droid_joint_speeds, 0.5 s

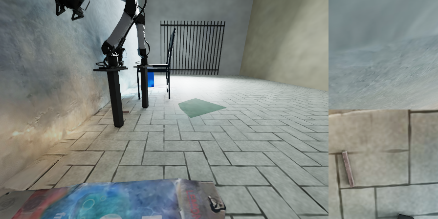R joints 44 92 33 -22 10 28, 196 -75 382, 24 0 -97, 27 -96 7, 70. L joints 18 51 65 -50 15 11, 270 274 720, 83 0 -55, 0 -100 -1, 92. Camera -600 1002 467, 29 -89 -34, -95 -31 1

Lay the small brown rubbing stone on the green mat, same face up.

[0.55, 0.94, -0.07, 0.94, 0.04, 0.39, 0.24, 0.00, 0.00, 0.00, 0.00, 0.00, 0.00, 0.00]
